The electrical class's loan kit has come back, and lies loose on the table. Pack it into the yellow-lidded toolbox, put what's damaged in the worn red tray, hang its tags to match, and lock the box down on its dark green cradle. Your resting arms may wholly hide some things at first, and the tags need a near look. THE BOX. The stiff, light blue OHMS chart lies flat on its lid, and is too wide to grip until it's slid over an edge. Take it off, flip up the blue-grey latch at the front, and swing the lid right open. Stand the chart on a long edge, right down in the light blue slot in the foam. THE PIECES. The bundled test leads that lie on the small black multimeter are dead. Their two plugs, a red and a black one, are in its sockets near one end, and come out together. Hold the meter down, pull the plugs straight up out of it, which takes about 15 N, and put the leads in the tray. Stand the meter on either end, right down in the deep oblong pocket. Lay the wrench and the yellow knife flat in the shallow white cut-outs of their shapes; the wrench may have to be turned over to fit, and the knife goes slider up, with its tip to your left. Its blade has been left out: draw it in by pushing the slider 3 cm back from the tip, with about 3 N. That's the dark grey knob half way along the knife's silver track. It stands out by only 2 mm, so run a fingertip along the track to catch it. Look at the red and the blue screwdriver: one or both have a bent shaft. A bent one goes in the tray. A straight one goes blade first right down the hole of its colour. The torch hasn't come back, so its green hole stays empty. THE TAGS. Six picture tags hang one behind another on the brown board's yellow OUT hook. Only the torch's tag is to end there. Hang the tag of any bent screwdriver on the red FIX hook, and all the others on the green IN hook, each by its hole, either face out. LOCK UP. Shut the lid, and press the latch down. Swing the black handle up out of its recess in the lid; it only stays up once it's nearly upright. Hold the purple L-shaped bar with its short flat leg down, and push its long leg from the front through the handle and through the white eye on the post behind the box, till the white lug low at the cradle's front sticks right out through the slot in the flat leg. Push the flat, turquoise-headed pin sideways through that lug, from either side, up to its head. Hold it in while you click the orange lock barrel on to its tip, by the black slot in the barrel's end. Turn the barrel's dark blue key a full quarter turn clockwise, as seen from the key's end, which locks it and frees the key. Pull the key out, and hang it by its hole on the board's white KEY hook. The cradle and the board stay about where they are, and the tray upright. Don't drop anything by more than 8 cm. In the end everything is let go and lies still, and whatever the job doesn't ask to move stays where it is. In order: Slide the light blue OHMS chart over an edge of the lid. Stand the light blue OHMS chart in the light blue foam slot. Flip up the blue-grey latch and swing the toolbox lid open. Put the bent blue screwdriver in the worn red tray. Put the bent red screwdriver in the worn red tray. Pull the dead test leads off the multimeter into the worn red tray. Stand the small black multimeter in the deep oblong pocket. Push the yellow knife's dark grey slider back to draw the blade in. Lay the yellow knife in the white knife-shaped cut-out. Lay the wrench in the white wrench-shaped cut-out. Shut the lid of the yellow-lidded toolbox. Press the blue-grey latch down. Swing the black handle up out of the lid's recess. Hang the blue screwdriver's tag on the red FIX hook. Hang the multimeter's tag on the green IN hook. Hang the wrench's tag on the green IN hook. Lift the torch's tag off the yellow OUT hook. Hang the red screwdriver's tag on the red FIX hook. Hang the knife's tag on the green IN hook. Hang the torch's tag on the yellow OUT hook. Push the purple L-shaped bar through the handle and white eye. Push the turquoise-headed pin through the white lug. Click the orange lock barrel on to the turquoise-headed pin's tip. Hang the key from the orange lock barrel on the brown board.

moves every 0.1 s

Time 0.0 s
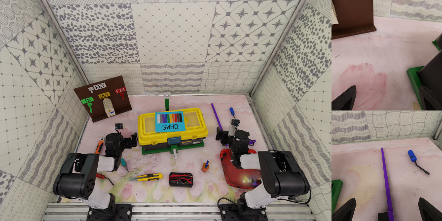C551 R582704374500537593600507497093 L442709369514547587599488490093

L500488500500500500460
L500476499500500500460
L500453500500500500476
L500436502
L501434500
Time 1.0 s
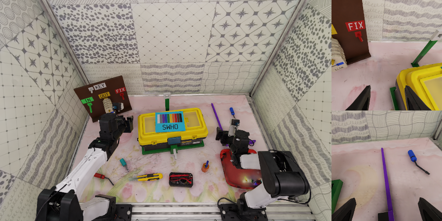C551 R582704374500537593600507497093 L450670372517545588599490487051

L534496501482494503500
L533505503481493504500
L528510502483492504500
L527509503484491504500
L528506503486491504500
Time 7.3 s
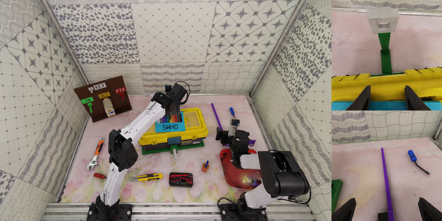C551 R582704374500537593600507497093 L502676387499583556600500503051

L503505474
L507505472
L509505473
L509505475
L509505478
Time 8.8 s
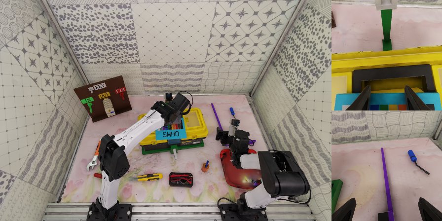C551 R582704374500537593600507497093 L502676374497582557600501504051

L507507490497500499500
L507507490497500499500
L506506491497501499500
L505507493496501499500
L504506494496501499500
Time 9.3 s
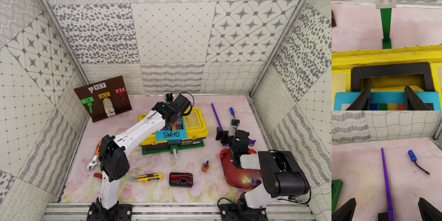C551 R582704374500537593600507497093 L503676373497582558600501504051

L504506495497501499500
L504506495497501499500
L503494496497501499489
L502481497498501500489
L501464497501502501494
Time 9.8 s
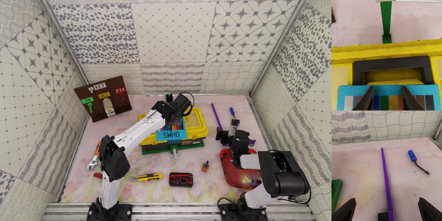C551 R582704374500537593600507497093 L503674370497584554600501503040

L499449502506502502500
L495457495511505507500
L492472487515509512500
L490486479517512517500
L492479481522513515500
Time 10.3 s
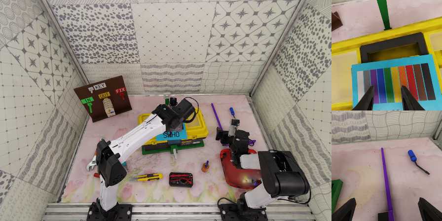C551 R582704374500537593600507497093 L501671359493583555598515490040

L496466489527513512500
L497463492529513510500
L498464492529513511500
L497467491528513511500
L498467490528513511500
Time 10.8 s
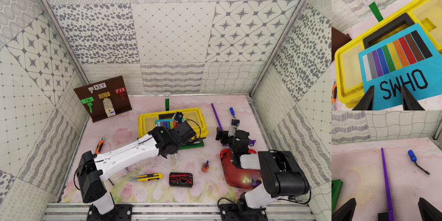C551 R582704374500537593600507497093 L499671346494570571589537472040

L498467489528512511500
L499466488527512510500
L499466487527511510500
L498466485526511510500
L498466484526511510500
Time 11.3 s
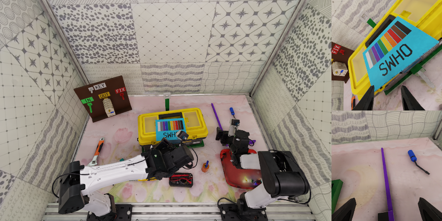C551 R582704374500537593600507497093 L498670334501553585571559462040

L498466483525511509500
L498467482525510509500
L498468484524509509500
L498470485524509509500
L497473490523509508500
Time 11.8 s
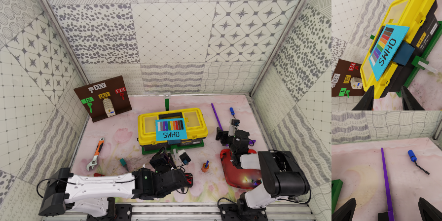C551 R582704374500537593600507497093 L497670323513536592547579462040

L497474493523509508500
L499474500522509507500
L501475504522509506500
L502476511521510505500
L502477515521511505500
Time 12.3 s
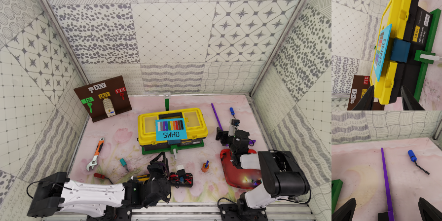C551 R582704374500537593600507497093 L494676321526523594520594472040

L504477522520512504500
L505477525520513503500
L507472520516510498500
L508472517516510497500
L508472515515510496500
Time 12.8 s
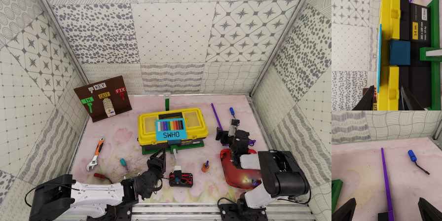C551 R582704374500537593600507497093 L494680328537515592502598483040

L504477517514508497500
L504477515513507497500
L505474512513506496500
L504473511512505495500
L502474511512504495500
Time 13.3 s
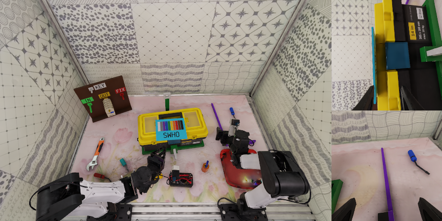C551 R582704374500537593600507497093 L494683332545513588493599489040

L501475512512504495500
L501476512511503495500
L501474510510502494500
L501471507510501492500
L500471506509499491500
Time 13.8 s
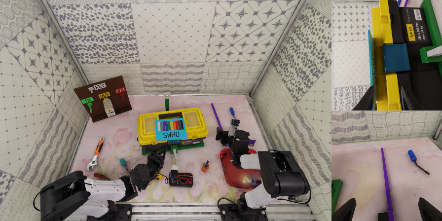C551 R582704374500537593600507497093 L495684334550511586490599493040

L499472507508498491500
L498472508508497492500
L497472508508497492500
L498474507507497492500
L499477505506498493500
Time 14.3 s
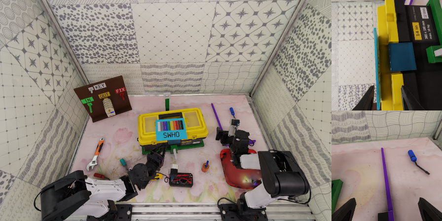C551 R582704374500537593600507497093 L494681335550507586492600497040

L500482503504498494500
L501486503503499495500
L500491502501499497500
L500497501
hold
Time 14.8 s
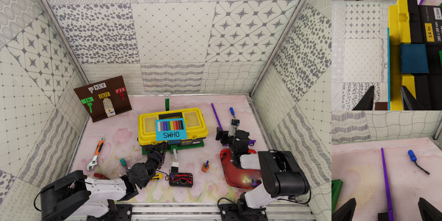C551 R582704374500537593600507497093 L495677336550501587497600500040

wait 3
L503501507
L507500513
L510500517
L512502515
L511503511
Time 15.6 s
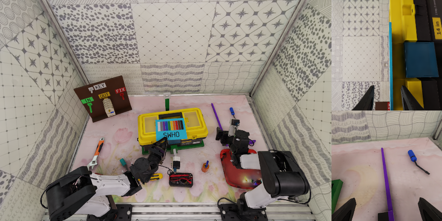C551 R582704374500537593600507497093 L496676342547502588497600500040

L509502506499503500500
L508502504499503499500
L508501504
L508502506
L509501506
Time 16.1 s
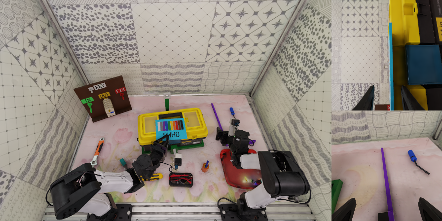C551 R582704374500537593600507497093 L498676345547502588497600499040

L509501506
L507502504
L505503502
L504502499
L504502499
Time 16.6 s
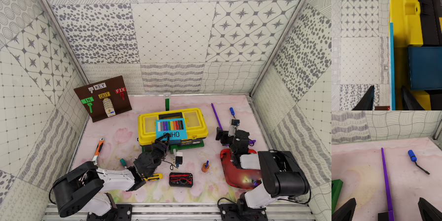C551 R582704374500537593600507497093 L499676346547502588497600499040

L504502499
L504502499
L504501499
L502499499
L501498499
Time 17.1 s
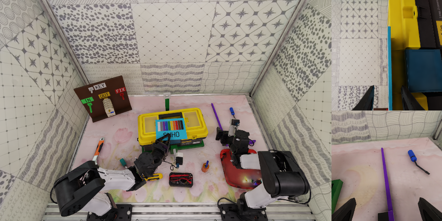C551 R582704374500537593600507497093 L500677346549503587497600498040

hold
hold
hold
hold
L500500500500500501460
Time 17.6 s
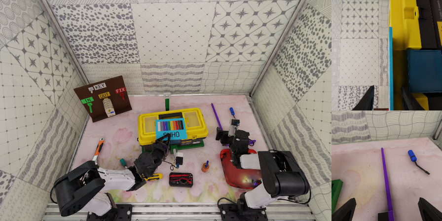C551 R582704374500537593600507497093 L500676346549502587498600499029

L500500500500500501460
L500500500500500501482
hold
hold
hold
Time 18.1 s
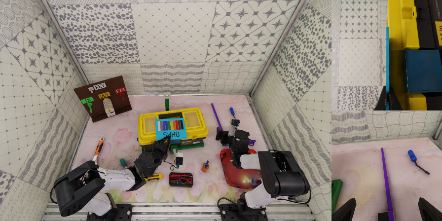C551 R582704374500537593600507497093 L500677346549503587497600498004

L500498500
L500498500
L500497500
L500497500
L500498500
L500497500
L500498500
L500498500
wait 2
R497487499500500500485 L497487500
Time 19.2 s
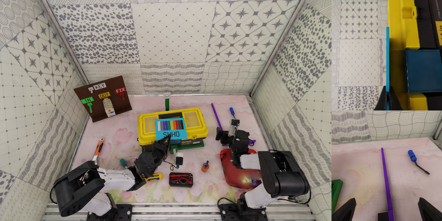C551 R582705374500538593600507497090 L500677346549503587496600498004

R495475497501500500485 L493474500
R491451495502500500492 L482457502495497496497
R487431496504500500500 L472452506489495494497
R483429493503500500500 L465457509481493493497
R481441488500500500500 L463469510474492494497
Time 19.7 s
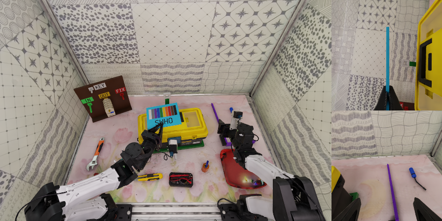C551 R577680373498529596600507500079 L490649348543496590511599498004

R474463481497500500500 L465484510469493496497
R469475478497501499500 L466494509466494496497
R466484477499501499500 L469507507467494497497
R468486479502503499500 L473514505469495496497
R474487482504504500500 L477519503472496496497
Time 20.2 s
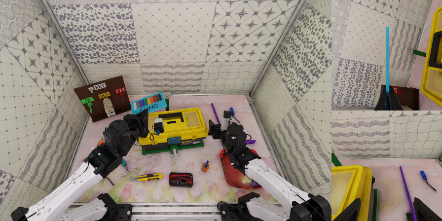C551 R560672366492529595600505507079 L476634352535516592523594474004

R474488483506504500500 L479522503475496495497
R474490482507505501500 L480521504477496494497
R471492481508504501500 L481522505478496493497
R483493487507505502500 L487519504482497494497
R483493489508506502500 L487520503483497493497
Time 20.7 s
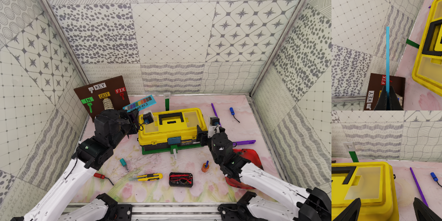C551 R545671358490524597599503510079 L466635354530533590532585458004

R479493488508505502500 L486523504483497493497
R470494484509503502500 L481524506482496492497
R479494488507504502500 L487520505485497493497
R482493489508505503500 L488520504485497492497
R479492487508505503500 L487521504484497492497
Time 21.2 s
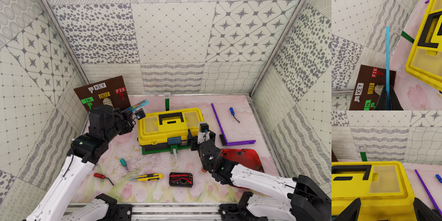C551 R533671353489518598599501511079 L459639355528544586541575448004

R469492483509503503500 L481523506483495491497
R478491488507503503500 L487520504486497493497
R480493491508504504500 L487522503484497491497
R478494490509504505500 L484523504483496490497
R475497489509502504500 L481523506483495490497
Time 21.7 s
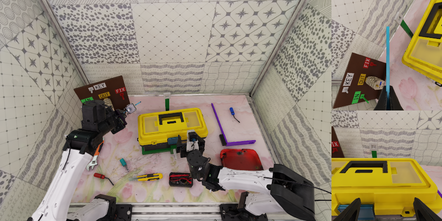C551 R521675347488512598599498513079 L450644358525554580552563442004

R475505489508501504500 L481525506482495489497
R481509492508503505500 L481526504481496489497
R484514493507503505500 L482524504482496489497
R487521493506502504500 L483524503482496489497
R491524495506502505500 L485524502482496489497
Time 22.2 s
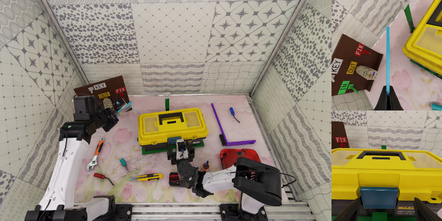C551 R511686344487507599599497513079 L440650361524565572563547438004

R493529495505502505500 L483524502481496488497
R496520496504502505500 L489521500485497490497
R496516495504501505500 L484524500482496488497
R496514496504501506500 L481527501480495487497
R497513496503501504500 L482523502482495488497
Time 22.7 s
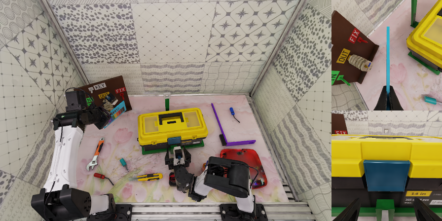C551 R509699342487504599599497513079 L430654364525573564572530437004

R498505498502501503500 L485525500482496489497
R499493499503501505500 L490523497483497488497
R499491500502501504500 L489520498484497488497
R499494499502501502500 L489521498484497489497
R499497499 L493521496485498490497
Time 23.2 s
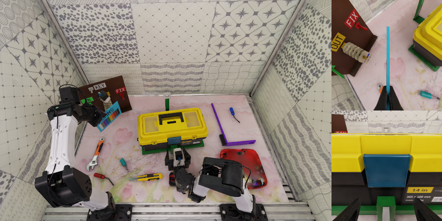C551 R508699342487502599599500513079 L422659367527579555578516439004

R499497499 L497518495487498491497
R499498499 L498516494488499492497
L498515495489499492497
L498515496489499492497
L498517495489499492497
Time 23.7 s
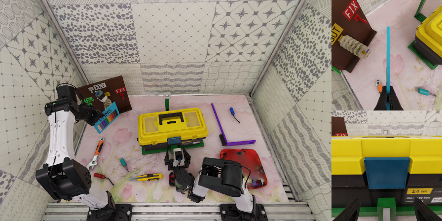C551 R508698342488501599599500512079 L419661367529582550580509440004

L500516495490499492497
L502514494491500493497
L504512494493500493497
L505511494493500494497
L505511495494500494497
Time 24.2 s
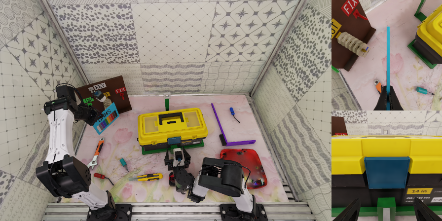C551 R508698342488501599599500512079 L418662367530582548580505441004

L505511495494500494497
L504510495494500495497
L503509496495500496497
L502505497497500498497
L501502498
